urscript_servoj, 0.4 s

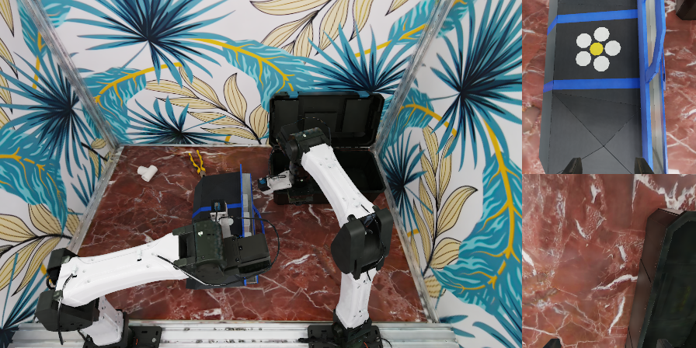R joints 22 109 113 -87 6 -73, 357 -183 199, 12 -6 -99, 99 8 11, 62. L joints -77 97 104 -91 -35 -80, 165 17 257, 57 4 -82, 7 -100 0, 34. Camera -111 -66 884, 62 -1 -78, 0 -100 1
servoj([0.3802, 1.9010, 1.9660, -1.5238, 0.1075, -1.2703]) # right
rq_move(84) # right
servoj([-1.3504, 1.6986, 1.8215, -1.5796, -0.6184, -1.3962]) # left
rq_move(161) # left

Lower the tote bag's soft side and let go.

halt
